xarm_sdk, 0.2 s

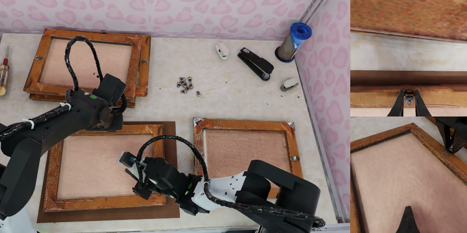R 207 65 38, 39 71 -58, 87 -49 -2, 0. L 361 133 39, 26 -1 -96, 1 -100 2, 17. Camera -8 11 863, 43 -10 -90, -4 -100 9
right.set_servo_cartesian([207.4, 64.9, 37.7, -178.3, -54.4, 59.3])
right.set_gripper_position(0)
left.set_servo_cartesian([361.4, 132.9, 38.7, 179.1, -15.2, 0.8])
left.set_gripper_position(154)

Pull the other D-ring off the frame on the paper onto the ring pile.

right.set_servo_cartesian([197.7, 46.9, 15.7, -178.6, -51.2, 59.5])
left.set_servo_cartesian([377.1, 126.6, 67.7, 178.0, -19.8, 1.6])
left.set_gripper_position(0)
